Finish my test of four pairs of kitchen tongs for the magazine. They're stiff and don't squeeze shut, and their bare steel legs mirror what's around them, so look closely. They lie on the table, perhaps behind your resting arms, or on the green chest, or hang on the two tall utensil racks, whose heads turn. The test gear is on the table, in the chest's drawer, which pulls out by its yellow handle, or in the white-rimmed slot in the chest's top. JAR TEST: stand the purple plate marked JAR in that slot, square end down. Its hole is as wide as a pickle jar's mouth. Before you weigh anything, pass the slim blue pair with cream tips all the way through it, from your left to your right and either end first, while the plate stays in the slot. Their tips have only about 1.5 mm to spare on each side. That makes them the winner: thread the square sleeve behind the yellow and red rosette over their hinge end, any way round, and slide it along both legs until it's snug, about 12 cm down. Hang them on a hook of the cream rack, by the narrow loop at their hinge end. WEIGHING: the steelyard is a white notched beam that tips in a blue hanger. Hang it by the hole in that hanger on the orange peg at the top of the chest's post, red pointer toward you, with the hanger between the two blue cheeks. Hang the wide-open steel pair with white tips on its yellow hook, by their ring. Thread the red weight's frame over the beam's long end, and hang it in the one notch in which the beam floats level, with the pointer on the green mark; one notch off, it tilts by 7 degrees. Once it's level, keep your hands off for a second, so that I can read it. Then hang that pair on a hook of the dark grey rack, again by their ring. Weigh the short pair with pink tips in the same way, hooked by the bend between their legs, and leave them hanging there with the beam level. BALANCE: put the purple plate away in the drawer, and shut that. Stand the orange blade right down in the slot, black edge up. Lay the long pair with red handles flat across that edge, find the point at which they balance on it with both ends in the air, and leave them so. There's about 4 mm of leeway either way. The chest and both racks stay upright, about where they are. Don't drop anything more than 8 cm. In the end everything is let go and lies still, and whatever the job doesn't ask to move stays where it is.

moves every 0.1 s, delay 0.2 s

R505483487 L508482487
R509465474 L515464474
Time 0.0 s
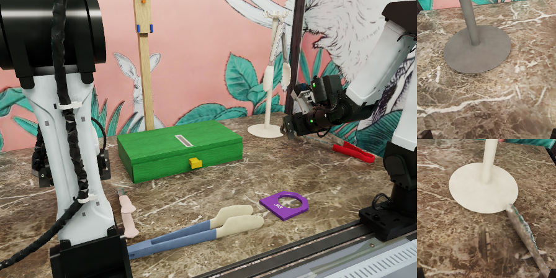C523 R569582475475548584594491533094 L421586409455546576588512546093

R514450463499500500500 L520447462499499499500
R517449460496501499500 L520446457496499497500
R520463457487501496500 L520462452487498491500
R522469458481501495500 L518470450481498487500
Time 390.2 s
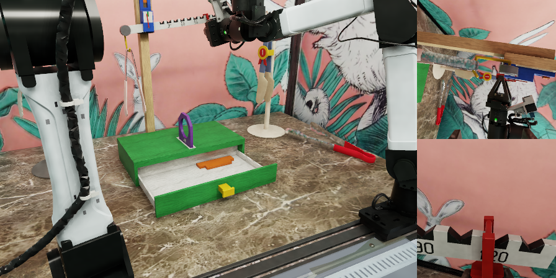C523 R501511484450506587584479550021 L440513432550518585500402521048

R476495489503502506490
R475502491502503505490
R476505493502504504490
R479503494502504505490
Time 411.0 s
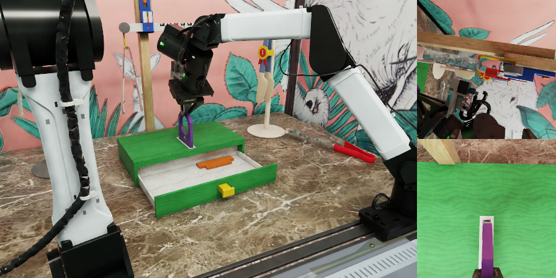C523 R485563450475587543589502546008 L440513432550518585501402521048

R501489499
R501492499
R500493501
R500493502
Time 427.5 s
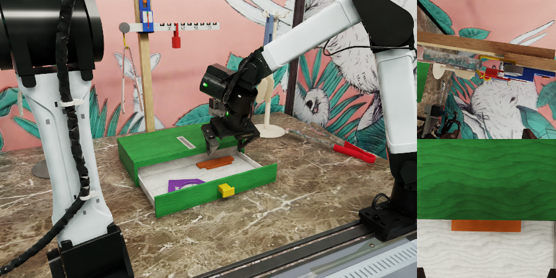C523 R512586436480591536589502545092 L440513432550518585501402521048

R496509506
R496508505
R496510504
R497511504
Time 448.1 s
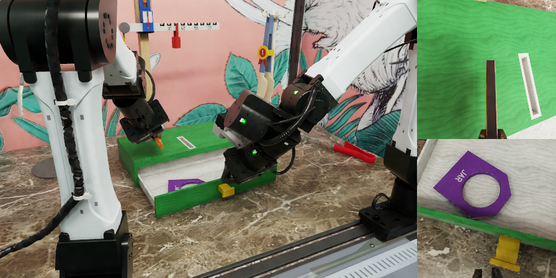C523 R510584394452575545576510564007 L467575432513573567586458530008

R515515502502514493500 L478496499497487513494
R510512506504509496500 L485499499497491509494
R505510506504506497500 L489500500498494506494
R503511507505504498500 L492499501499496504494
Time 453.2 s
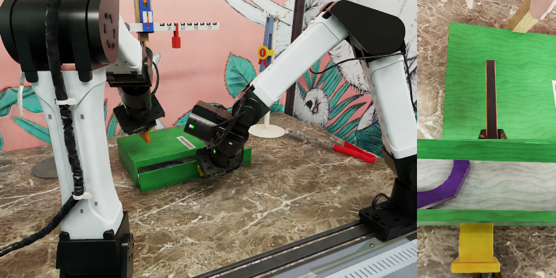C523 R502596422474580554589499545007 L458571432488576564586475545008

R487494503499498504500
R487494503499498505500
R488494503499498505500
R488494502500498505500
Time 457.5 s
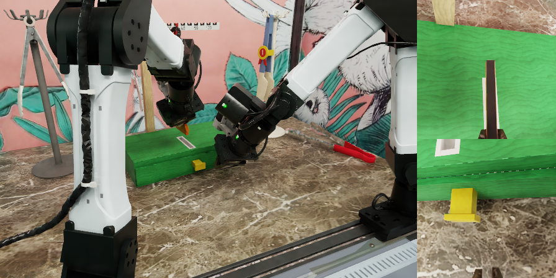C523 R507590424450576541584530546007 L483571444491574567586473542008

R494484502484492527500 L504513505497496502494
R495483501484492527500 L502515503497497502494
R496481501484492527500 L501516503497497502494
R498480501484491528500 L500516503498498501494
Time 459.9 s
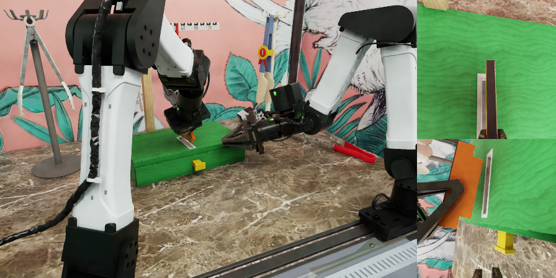C523 R511580437405530507531593522007 L485577446488576564585475546008

hold
L500500500
L500502501
L500503501
L500504500
L500506500500500501494
L500507500
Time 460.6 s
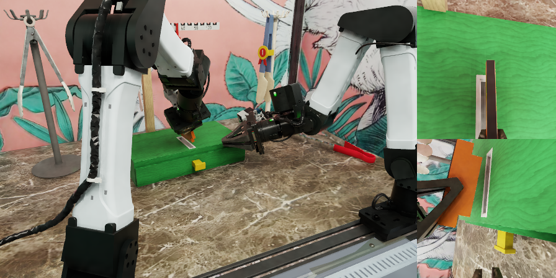C523 R511580437405530507531593522007 L485577447488575564585475546008

L499509499
L499511497
L498513496
L497515495
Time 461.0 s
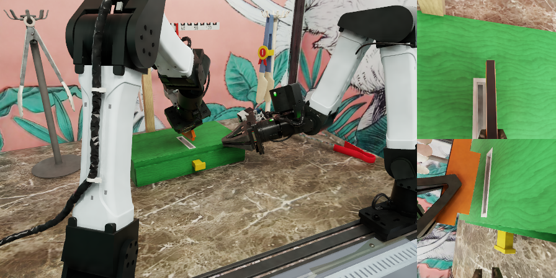C523 R511580437405530507531593522007 L485576447488574566585473546008

L495516495497500502494
L494515495497500502494
L495515497
L495515498497500502494
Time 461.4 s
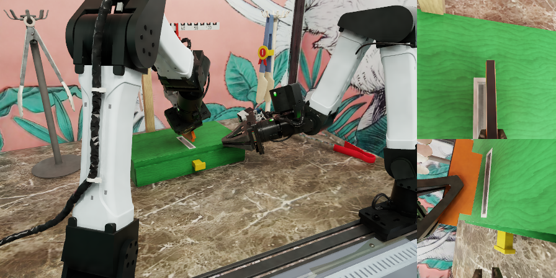C523 R511580437405530507531593522007 L485577447488574566585473545008

L496514498497500502494
L495513497497500502494
L495511497
L495510497
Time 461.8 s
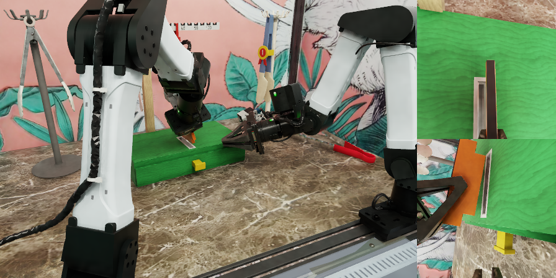C523 R511580437405530508531592522007 L485578447488574566585473546008

L495511497
L496510497
L497508497
L498504498
L498504498
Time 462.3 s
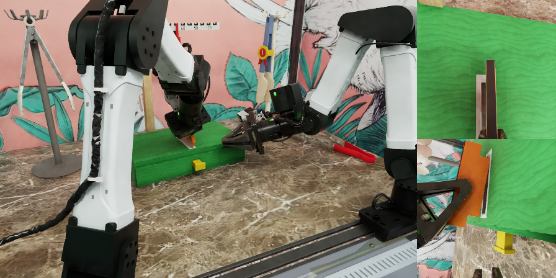C523 R511580437405530508531592522007 L485580447488575565585475545008

L498504498
L498504498
L499504498
L499503498
L499503498
L499503498
L499503498
L499503498
L499503498
L500503498
L500503498
L500503498
L500503498
L500503498
L500503498
L500503498
L500504500
L500505502498500502494
L500507502498500503494
L500508503497500504494
L501508502496500504494
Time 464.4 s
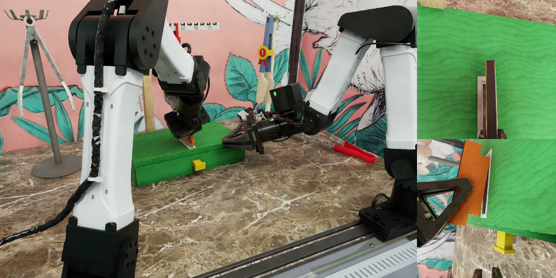C523 R511580437405530508531592522007 L485580448487574565586475546008

L503503502497501503494
L502504502497501504494
L503504503498501504494
L502504503498501504494
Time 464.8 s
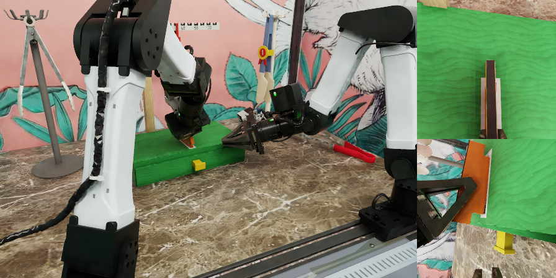C523 R511580437405530508531592522007 L484581448484576563586479547008

L502504503498501504494
L503504503497501503494
L503504503497501504494
L503504503497501504494
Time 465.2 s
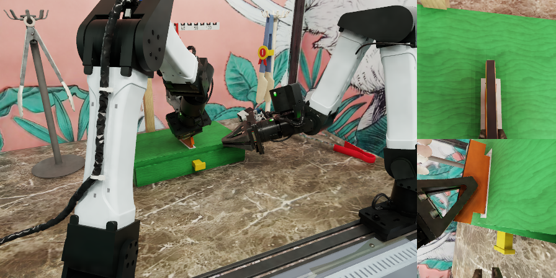C523 R511580437405530508531592522007 L484581448481576562587483547008

L503504503498501503494
L503504503498501503494
L503504503498501503494
L503504503498501503494
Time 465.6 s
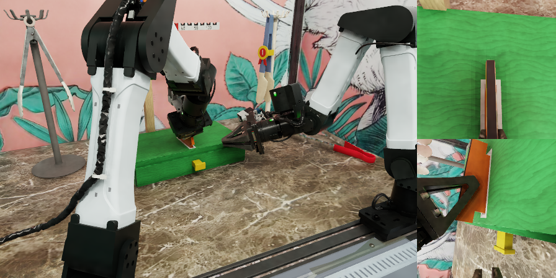C523 R511580437405530508531592522007 L484582448479577561587487547008

L503503503498501503494
L503503503498501503494
L503502503497501503494
L503502503498501504494
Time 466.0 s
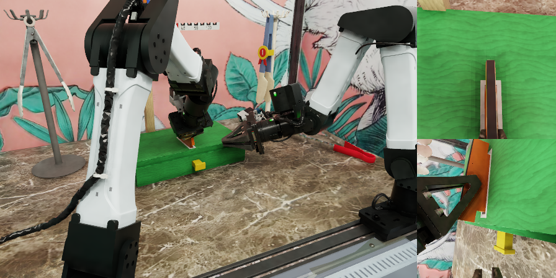C523 R511580437405530508531592522007 L484582449476577559587490548008

L503502504498501503494
L503502505498501504494
L503502505497501504494
L502502505498501503494
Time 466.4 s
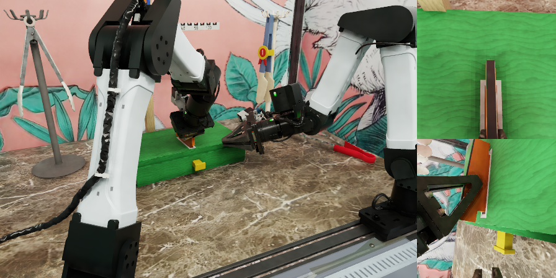C523 R511580437405530508531592522007 L484582449474577558588494548008

L502502505
L502502505
L502502505
L502502505
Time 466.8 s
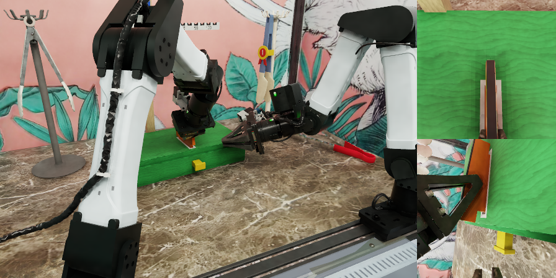C523 R511580437405530508531592522007 L484582449471578556588498548008

L502502505
L502502505
L502502505
L501501503500500500528
L501500500500500500528
L503492497501500500520
L505482495
L506477491
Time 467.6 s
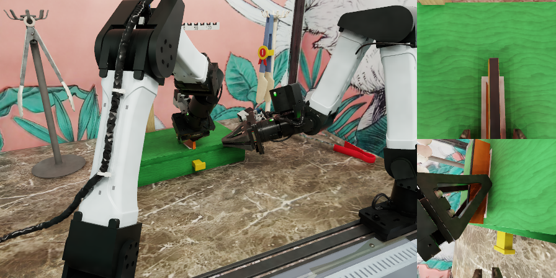C523 R511580437405530508531592522007 L484584448471579554588500548034

L507472489
L511461482503499499500
L515451478504500498500
L514452485507500498500
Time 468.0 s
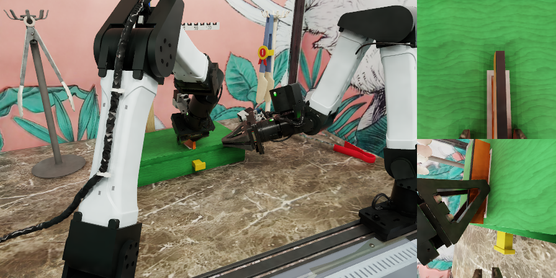C523 R511580437405530508531592522007 L484584446470580552588502548034

L509456495509499498500
L505466502509498498500
L504473504508499498500
L505472506509499498500
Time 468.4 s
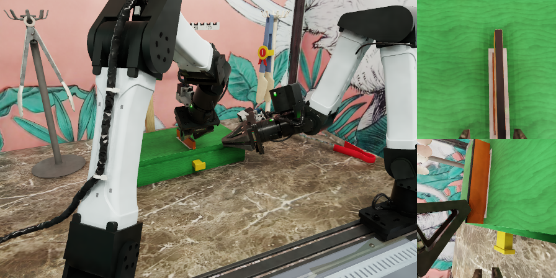C523 R511580437405530508531592522007 L487579440470581550588503548034

L505472507509499498500
L505473507509500498500
L505476507508500498500
L504483507506500498500
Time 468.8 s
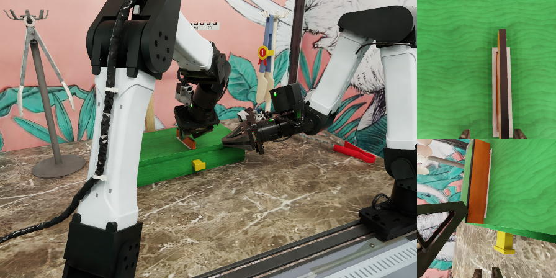C523 R511580437405530508531592522007 L487577439469581550587503549034

L503491507504500498500
L502497505
L501500503
hold
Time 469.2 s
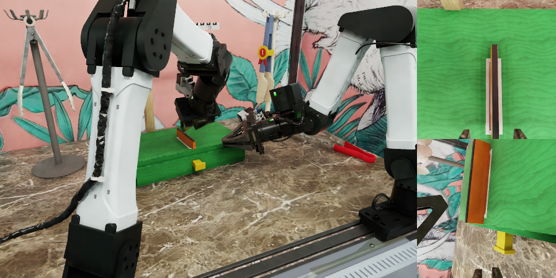C523 R511580438405530508531592522007 L488572441470578555587499549034

hold
hold
hold
R512502505501501496522
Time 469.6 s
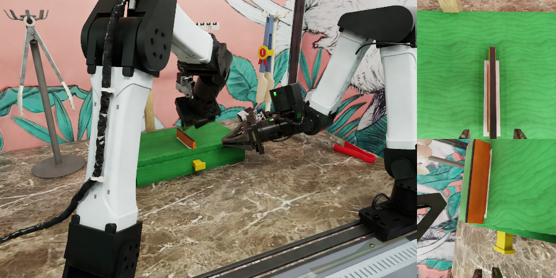C523 R511580438405530508531592522007 L488572441471578555587498549034

R523505511503502492522
R533506514504503489512
R537505513505502488500
R541509509504501486500
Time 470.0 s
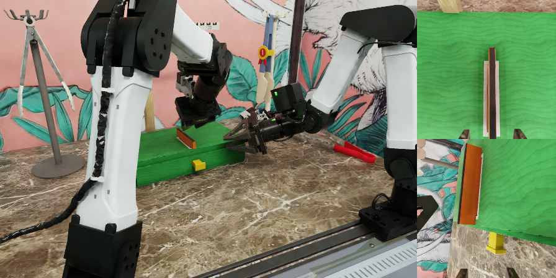C523 R514581440406533510535591523028 L488572441471578556587498549034

R544514506503500484500
R541515502502500485500
R541515501502500485500
R542514500502499485500
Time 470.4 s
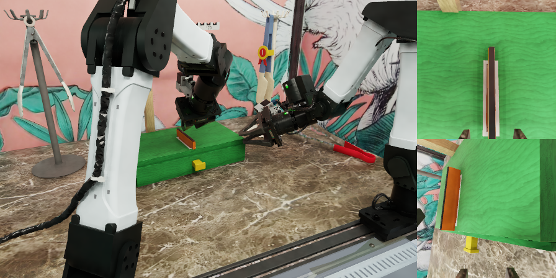C523 R526581448412543518546584528028 L488572441471578556587498549034

R545514502502500484500
R547512503502500484500
R546510504503500484500
R545508505504501485500
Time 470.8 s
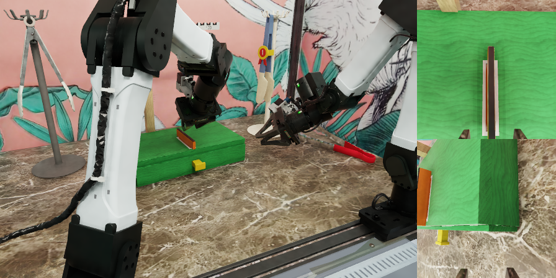C523 R539584451419554522558576530028 L488572441471578556587498548034

R545507505504501484500
R546507504504501484500
R545506505503501484500
R546505504503501485500
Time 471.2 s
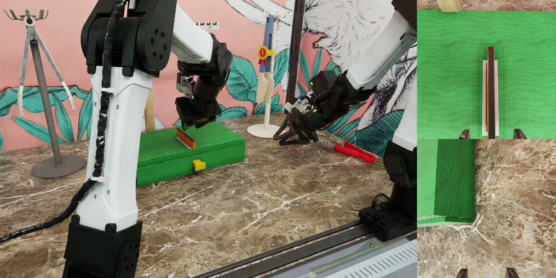C523 R553586455428564528569565531028 L488572441471578556587498548034

R546505503503500484500
R545504503503500485500
R545503503503500485500
R545502503503500485500
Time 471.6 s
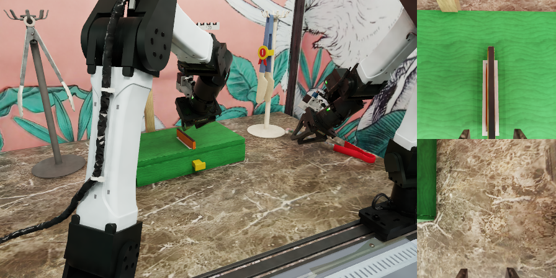C523 R567587459439572534579552531028 L488572441471578556587498548034

R545502503503500485500
R545501503503500485500
R545501502503501485500
R544502502502501485500
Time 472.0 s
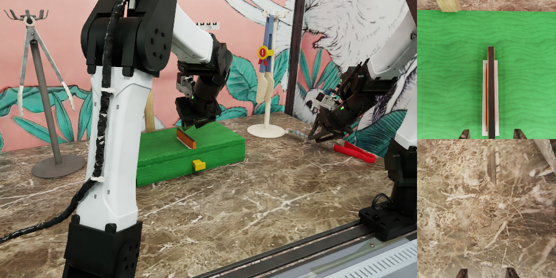C523 R582588463451578539587539532028 L488572441471578556587498548034

R544502502502501485500
R544501503502501485500
R541502502501500486500
R529503499499500490500
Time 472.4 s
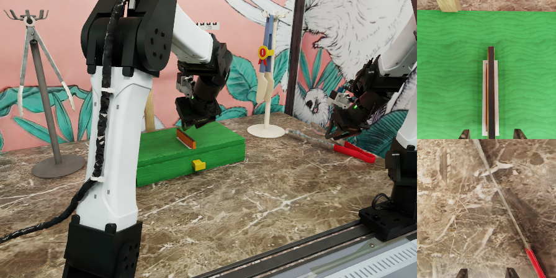C523 R596588467464582545592523531028 L488572441471578556587498548034

R524504497498500492500
R521504496498500493500
R521503496498501494500
R518503497498501495500
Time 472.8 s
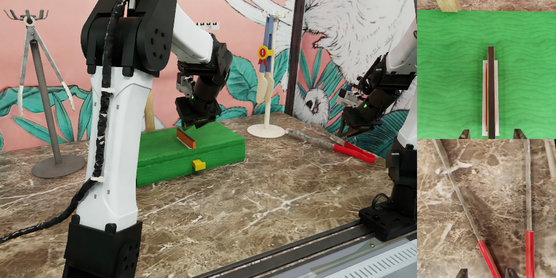C523 R606587469474584548594511531028 L488572441471578556587498548034

R514503497498500496500
R511503496498500497500
R510502496498501498500
R510502497498501498500
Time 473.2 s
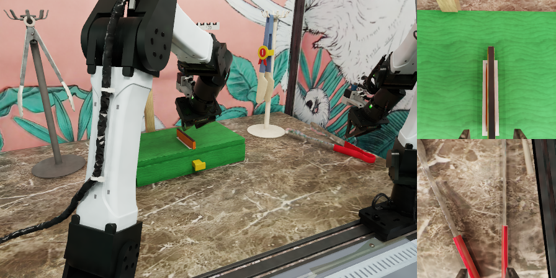C523 R612587470479584549595505531028 L488572441471578556587498548034

R510501497498501498500
R510502497
R506502496
R503502496
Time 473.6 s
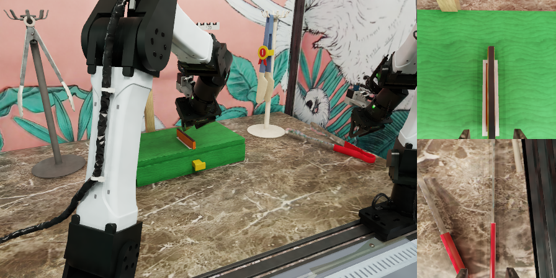C523 R615587470482585550595502531028 L488572441471578555587498548034

R500502495
R500502495
R500503495
R500503495
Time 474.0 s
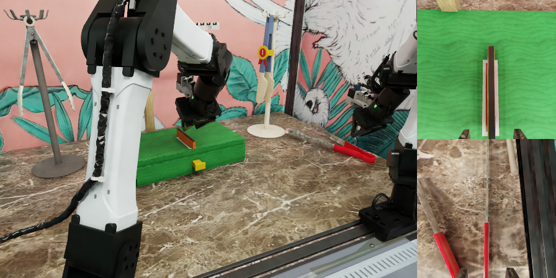C523 R616587470483585550595501531028 L488572441471578555587498548034

R500503495
R500502496
R500501497
hold
hold
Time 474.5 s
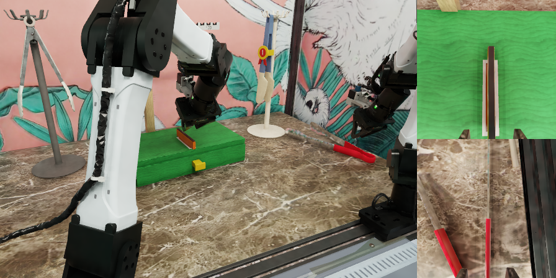C523 R616588469482586549595502530028 L488572441471578555587498548034

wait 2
R499503503
R499507506
R498511508
R497512511
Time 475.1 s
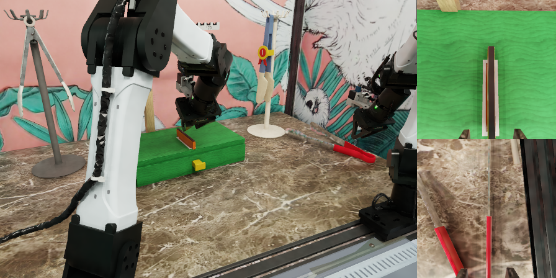C523 R616589469482586548595503530028 L488572441471578555587498548034

R497510512503500499500
R497510513503500499500
R496509512503500499500
R495510510
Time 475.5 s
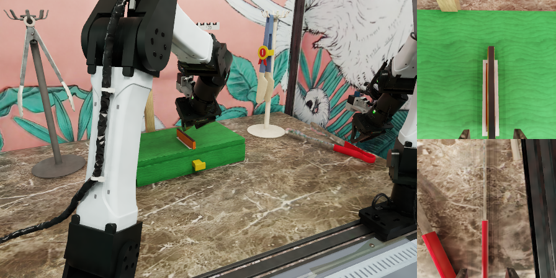C523 R616593471482587547595504529028 L488572441471578555587498548034

R495508509
R495508508
R495508507
R495508507
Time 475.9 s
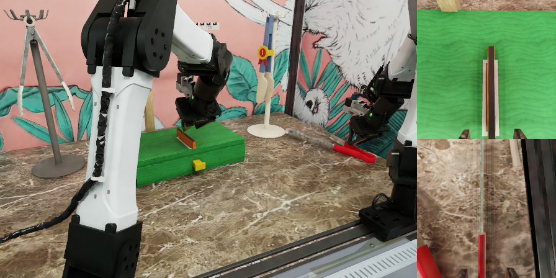C523 R616595473483586548596503529028 L488572441471578555587498548034

R495508507
R495508507
R495507507
R495506507
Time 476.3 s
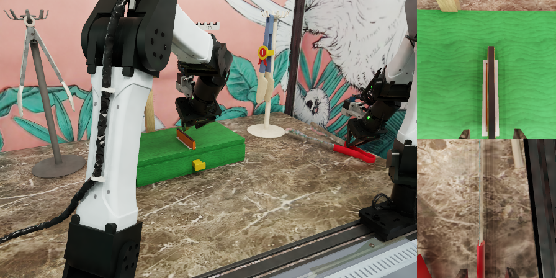C523 R616598475483586548596503529028 L488572441471578555587498548034

R495506507
R495506507
R496504506
R496501505
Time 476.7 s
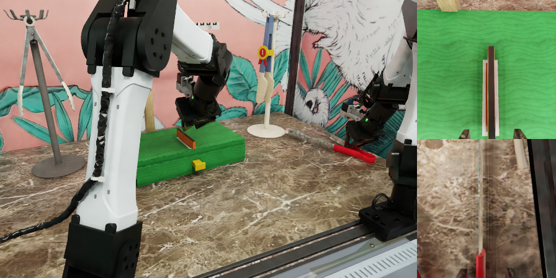C523 R615600476483586548596503529028 L488572441471578555587498548034

R496500504
R496500504
R496500503502499499472
R496500503502499499472
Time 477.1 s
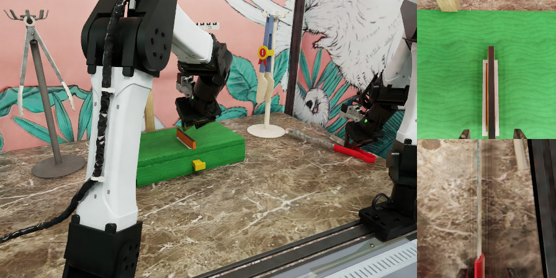C523 R615601476483586548596503529028 L488572441471578555587498548034

R497501502501499499489
R498501501
hold
hold
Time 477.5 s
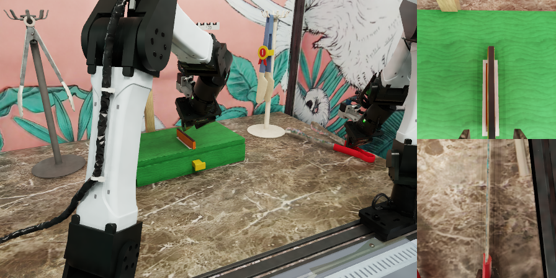C523 R614600477483586549595501530003 L488572441471578555587498548034

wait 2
R499501499
R499501499
R499501499
R500501498
R500501498
R500501498
R499502498
R500501498
R500501498
R500501498
R499501498
R500491499
R500480499
R500471499
R500462500
R501465505
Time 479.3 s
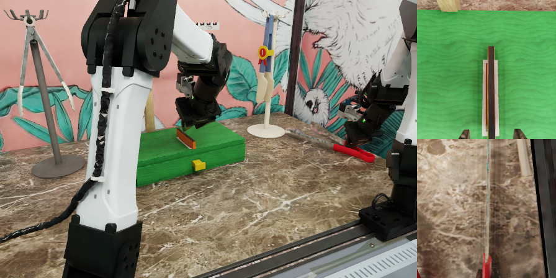C523 R614600476483586548595502530003 L488572441471578555587498548034

R502472507503500499498
R502482505
R502485505
R502484507504500499498
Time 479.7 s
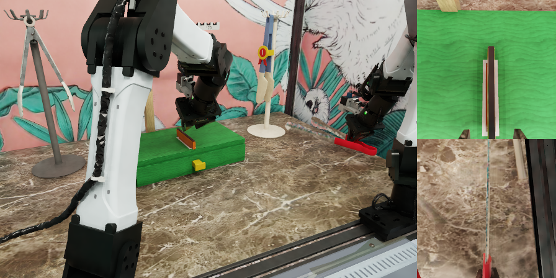C523 R614595475483587547595503530003 L488572441471578555587498548034

R503483508504500499498
R503484508504500499498
R502487507504500499498
R501494503
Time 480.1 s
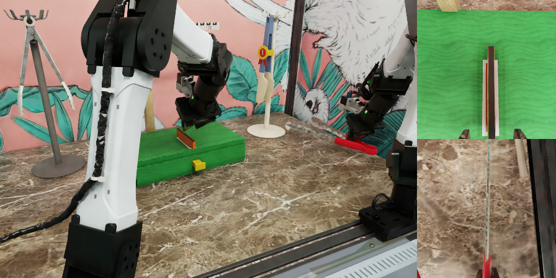C523 R614593476483587547595503530003 L488572441471578555587498548034

hold
hold
hold
hold
